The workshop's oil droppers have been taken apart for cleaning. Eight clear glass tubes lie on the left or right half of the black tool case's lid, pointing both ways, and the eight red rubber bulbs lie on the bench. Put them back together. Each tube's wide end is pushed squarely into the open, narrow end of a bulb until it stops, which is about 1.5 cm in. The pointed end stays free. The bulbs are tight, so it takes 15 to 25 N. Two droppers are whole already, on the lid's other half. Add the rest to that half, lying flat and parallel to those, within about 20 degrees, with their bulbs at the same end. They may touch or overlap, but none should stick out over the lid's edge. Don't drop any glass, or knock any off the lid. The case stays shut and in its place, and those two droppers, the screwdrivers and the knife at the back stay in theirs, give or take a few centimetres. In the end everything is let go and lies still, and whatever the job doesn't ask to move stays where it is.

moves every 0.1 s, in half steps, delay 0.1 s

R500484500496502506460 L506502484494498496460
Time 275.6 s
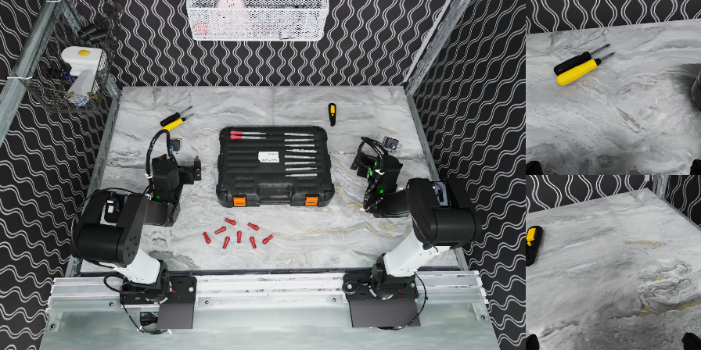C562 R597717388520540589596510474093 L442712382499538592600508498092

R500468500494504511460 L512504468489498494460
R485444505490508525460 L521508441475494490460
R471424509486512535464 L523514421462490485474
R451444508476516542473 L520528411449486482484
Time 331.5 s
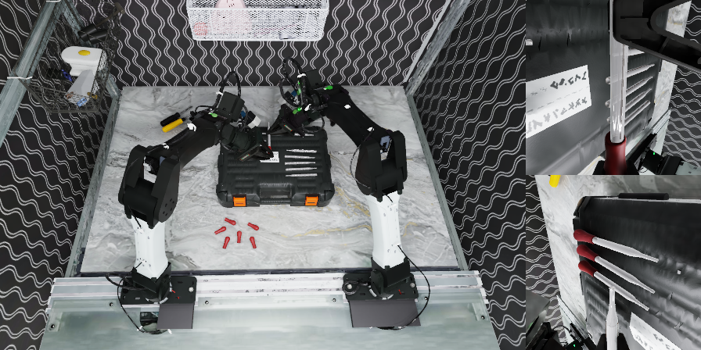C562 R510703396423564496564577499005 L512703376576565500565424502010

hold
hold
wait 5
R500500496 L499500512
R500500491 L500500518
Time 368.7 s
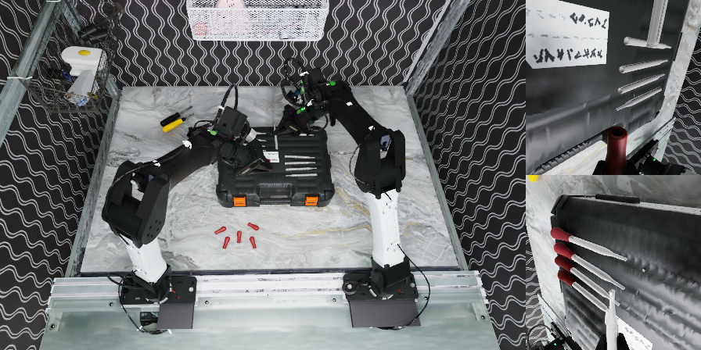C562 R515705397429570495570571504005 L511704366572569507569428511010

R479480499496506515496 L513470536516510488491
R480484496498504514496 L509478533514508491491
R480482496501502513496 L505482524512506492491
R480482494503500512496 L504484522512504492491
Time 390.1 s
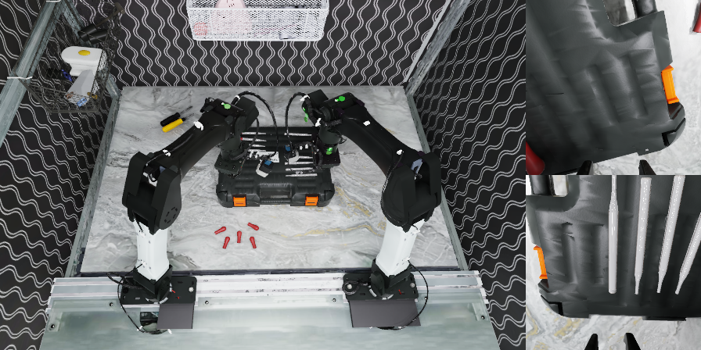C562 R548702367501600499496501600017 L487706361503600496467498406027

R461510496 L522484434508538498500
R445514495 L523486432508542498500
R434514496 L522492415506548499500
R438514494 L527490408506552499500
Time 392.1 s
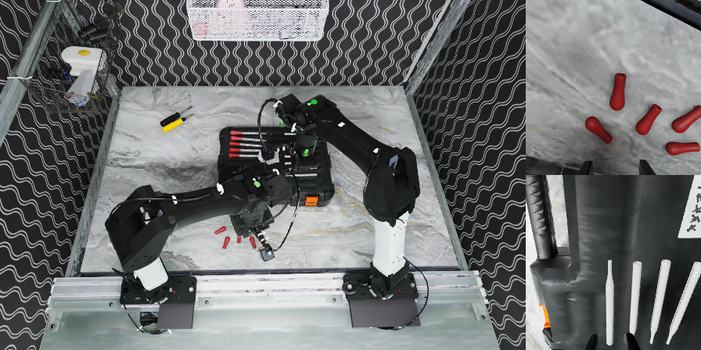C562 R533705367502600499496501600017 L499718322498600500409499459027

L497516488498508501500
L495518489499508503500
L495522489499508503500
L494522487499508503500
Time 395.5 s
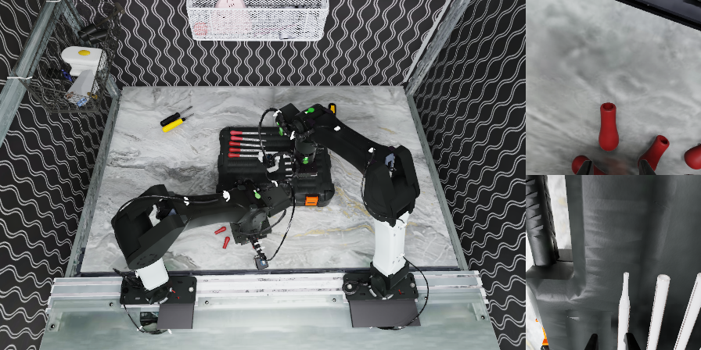C562 R535713365504600496496505600017 L498729320498600501405498469027

R493510510506500504500 L507534501
R493510510506500504500 L507536501
R493508510506500504500 L504532500
R493512510506500504500 L504532500
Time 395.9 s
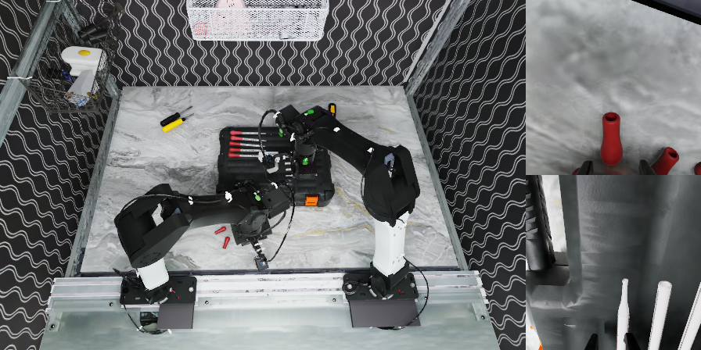C562 R535714365504600496496504600017 L499732321498600501405499469027

R493516510 L504532498
R493516508 L504530498
R494516507 L501524497
R494516507 L504520498
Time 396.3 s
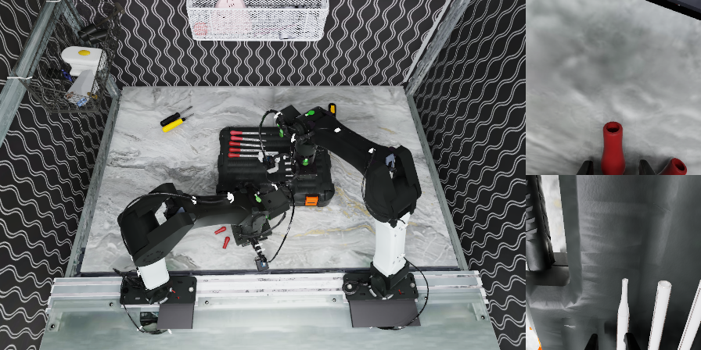C562 R535714365503600497496503600017 L499734321499600501405499469027

R494516507 L501518497
R494516507 L501518497
R494516507 L500518496
R494516507 L500516496
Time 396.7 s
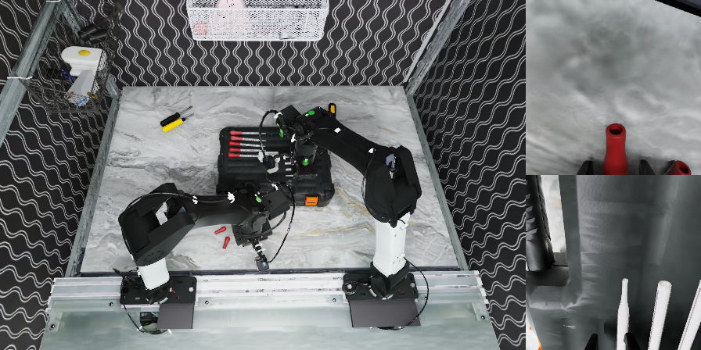C562 R535714365503600497496503600017 L499735321499600501405499469027

R494516507 L501510497
R494516507 L501506497
R494516507 L501506497
R494516507 L501506497
R494516507 L501506497
R494516507 L501506497
R494516507 L501506497
R494516507 L501506497
R494516507 L501506497
R494516507 L501506497
R494516507 L501506497
R494508507503500501495 L502504499498502501492
R494500507503500501495 L503500501498502501492
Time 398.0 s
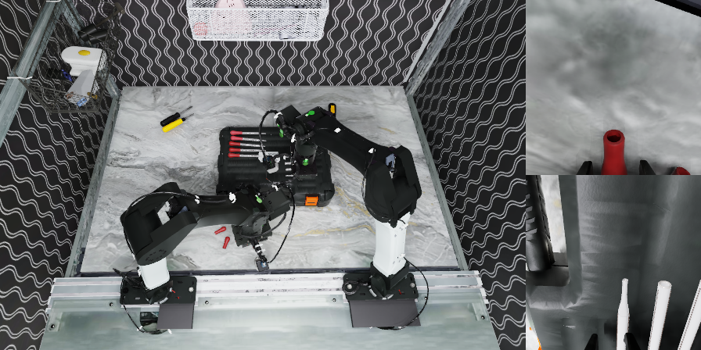C562 R535714365503600497496503600016 L499735321498600501405499469026

R494500507501500502494 L500500500498500501487
R494500505 L497500499499500503491
R494502505 L497500499499500503495
R493502503
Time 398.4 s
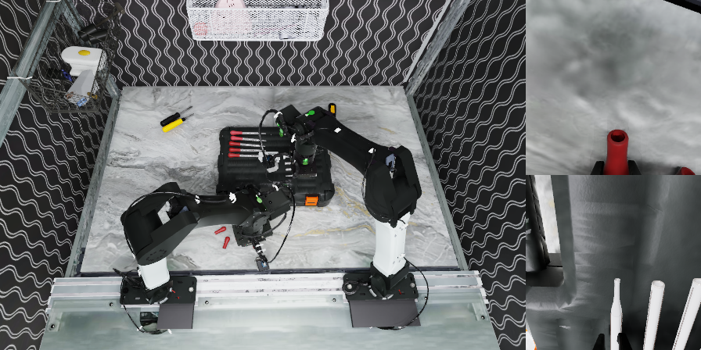C562 R535714365503600498496502600008 L500736321499600501405499470013

R493502503
R493502503
R495502503
R495500503
R495502503501500502492 L497500499499500503488
R495502503501500502492 L497500499498500501488
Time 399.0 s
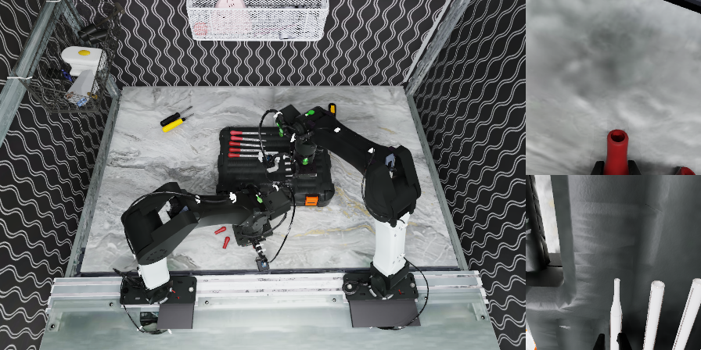C562 R535714366503600498496502600008 L500736321499600501405499470012

R496502502 L497500499498500501491
L497500499498500501491
L497500499498500501491
R496486502 L497484499
R496470502 L497468499
R496454502500506504500 L499448498499494498491
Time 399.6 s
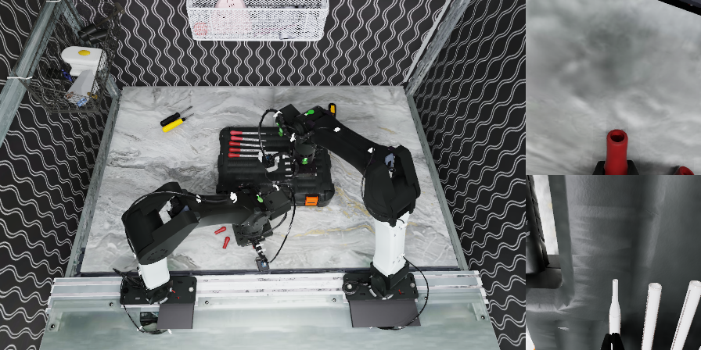C562 R534714366502600498496502600000 L499735320497600500405497470010

R501440497501512506500 L509432505503490492491
R501438502499524512500 L511424506504474485491
R499438507497534517500 L513420505504462480491
R494444516495542522500 L511424506503450479491
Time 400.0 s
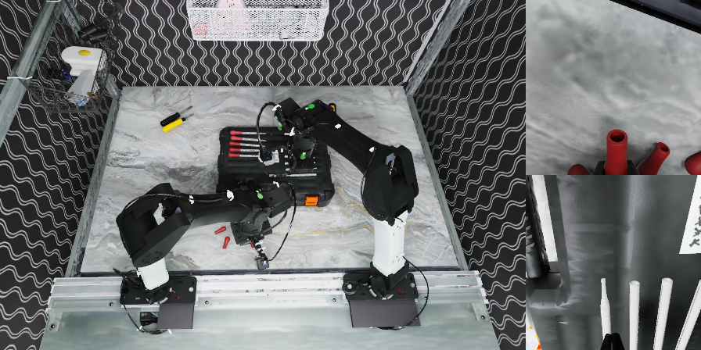C562 R531709368498600498501502600000 L498729320496600499406496466010

R492452521493548523500 L513428509501444478491
R490464520491548524500 L515432513500442476491
R487474519489548523500 L518432514499440474491
R485476520487548524500 L518434516498440472491
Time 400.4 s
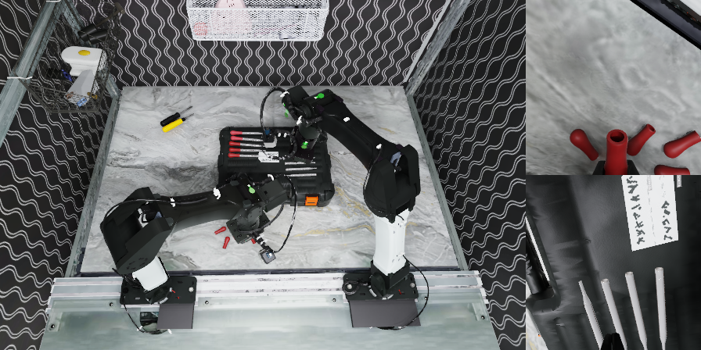C562 R530704372485599498523505597000 L498722320502600499417501445010

R481474526488550526500 L522434518498440472491
R480472529489550527500 L524438522495442471491
R479472530489548527500 L525438526495442471491
R477472531487548528500 L526442528495442471491
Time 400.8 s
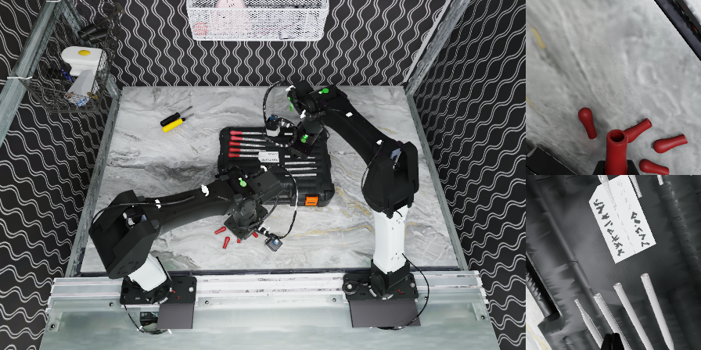C562 R528704376475597494544517588000 L498716322510600498435505425010

R476470533487548528500 L527442529495442471491
R476470533485546529500 L529444533495442469491
R478468533485546529500 L528444536495442469491
R477468535483546530500 L529446539494444468491
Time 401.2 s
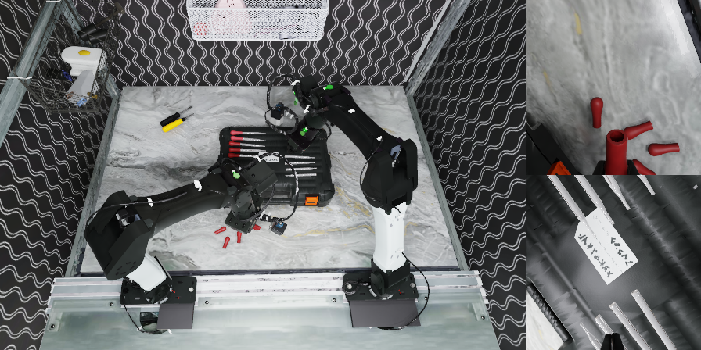C562 R525703379464593494559528576000 L499713325516599497454504411010

R476468533482544528500 L532446540494444468491
R475468536480544529500 L536448543494444468491
R475470536480542529500 L539448546495444467491
R475470536479542530500 L538452548493446466491
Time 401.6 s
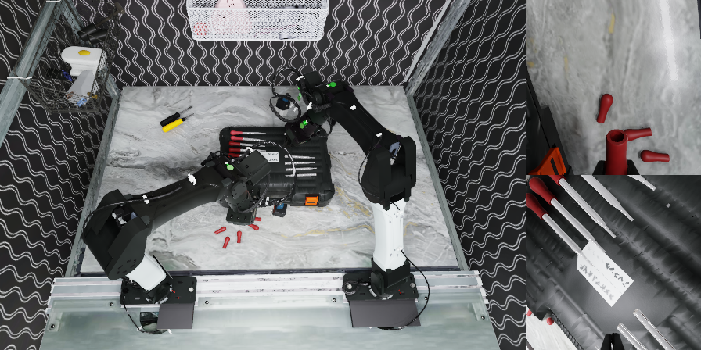C562 R522702384450586493570545555000 L499710329523597495483499401010

R476470538477542531500 L537454551493446466491
R472468540477540531500 L538456553491446467491
R471468542476540529500 L540460552491446467491
R468468544474538530500 L540464552489448468491
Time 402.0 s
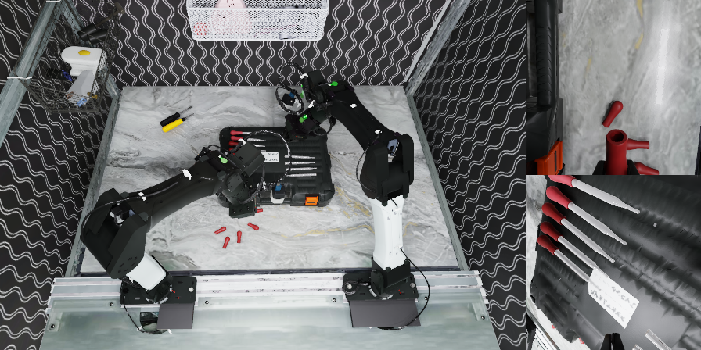C562 R520703388440580493573558535000 L500709333531595495506493400010

R467470542474538530500 L538466553487448468491
R465476538473534528500 L536466554486448469491
R462480533475532527500 L537464556486448469491
R465488523485522520500 L538462557487450468491
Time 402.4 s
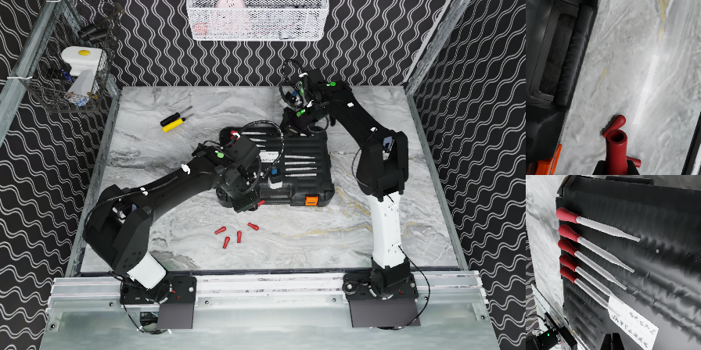C562 R514703394429570493570571508000 L502709338540591494532480408010

R467494513493514514500 L538460557487450468491
R479492508500508509500 L539460559485450467491
R486488504503504505500 L537460560485450467491
R490484502504502505500 L536458563483452468491
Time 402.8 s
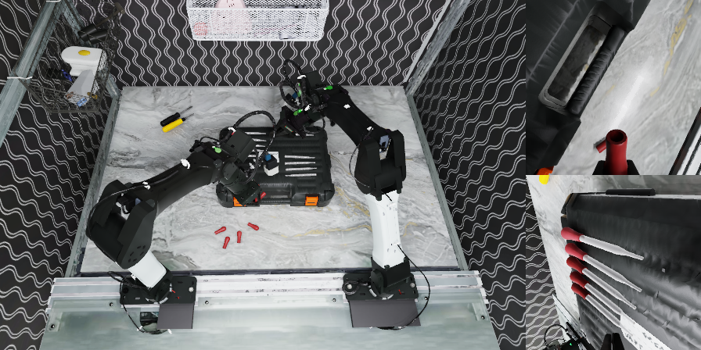C562 R511705396425566494566575498000 L503708342547588494549468419010

R493482503506500504500 L535458561483452468491
R494484501506500504500 L536458563483454468491
R494482501506500504500 L536458563481454469491
R496484500 L534458563481456469491
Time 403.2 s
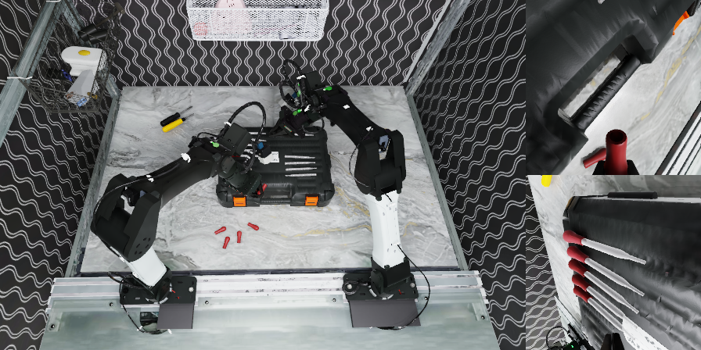C562 R511705396424565495565576497000 L505708348556583494565452441010

R496478500 L533456566481456469491
R498478501 L531456567479456470491
R500480500 L532454569479456470491
R502480499 L531454571477458471491
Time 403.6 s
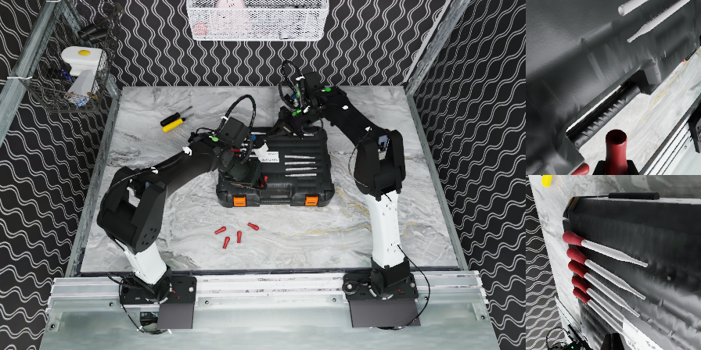C562 R510706396424565495565576497000 L507708354563578494572440465010

R502482499 L529454572477460471491
R500486500 L528454573477462471491
R500494500 L526456570480466472491
L523458558489474476491
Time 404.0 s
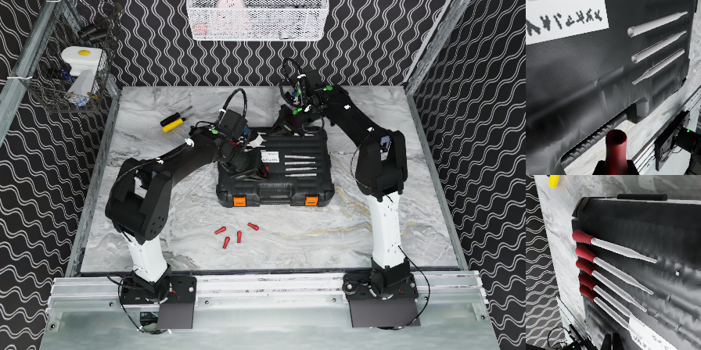C562 R510703396423564497564577499000 L509708360569573495572431488010

L520458552497482479491
L518458549503488483491
L514458549508492485491
L513460547509494487491
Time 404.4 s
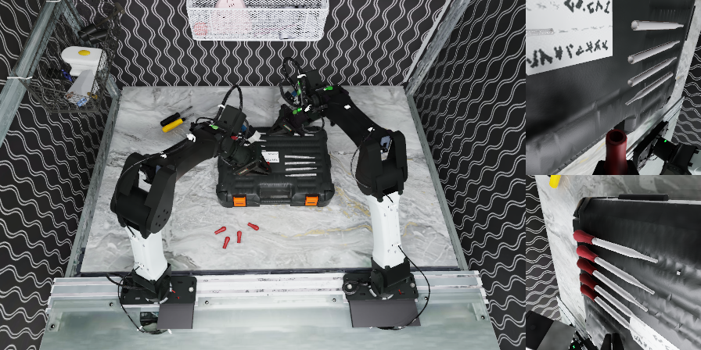C562 R510703396423564497564577499000 L511707365573569495569427504010

L510464544510494489491
L509466542510496489491
L508468536511498490491
L506468532511498490491
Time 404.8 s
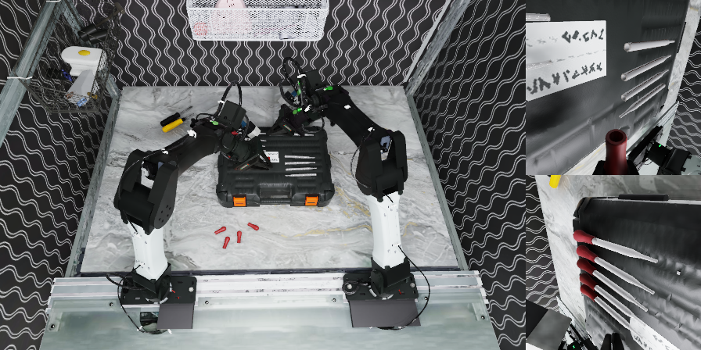C562 R510703396423564497564577499000 L511706369574568497568427505010

L508468527511498490491
L507468523511498490491
L507468523511498490491
L507468523511498490491
L507468523511498490491
